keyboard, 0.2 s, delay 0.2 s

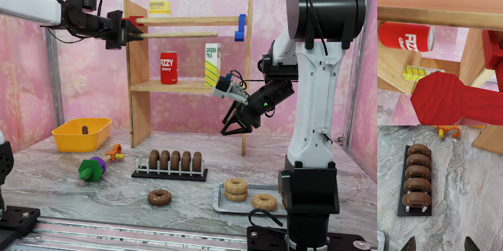R 100 215 826, -70 63 34, 17 -31 94, 48. L -147 -20 979, 72 16 67, 7 -99 16, 13. Camera 358, 0 25 97, 100 0 0

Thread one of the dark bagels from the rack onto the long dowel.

R> a6 f4 w5 k1 l1 L> x13
